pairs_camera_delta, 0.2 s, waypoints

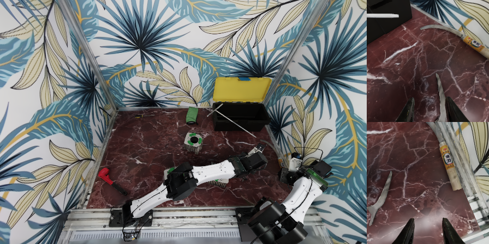R 500 266 760, 15 19 97, 94 27 -20, 36. L 365 199 823, 56 -4 83, 71 55 -45, 37. Camera 880, 1 -62 -78

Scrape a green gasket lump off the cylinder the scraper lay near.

R: grip=+1 | L: position x=+10 y=+27 z=+20 rotation rx=+0.7 ry=-0.6 rz=-1.4 grip=+1
